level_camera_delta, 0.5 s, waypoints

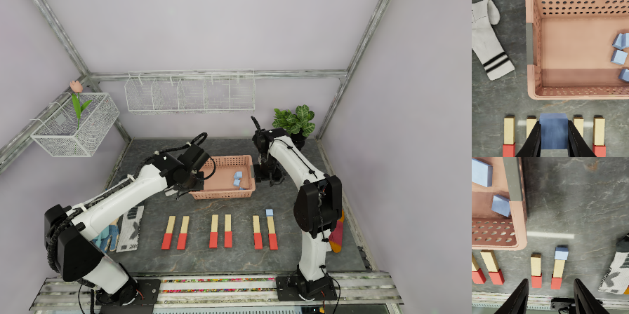R 116 652 393, -1 99 -11, 100 2 6, 48. L -165 616 373, -2 92 40, 100 1 3, 26. Camera 790, 0 77 64, 100 0 0

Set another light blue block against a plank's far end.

R415502606536494497499 L450600457499503498474
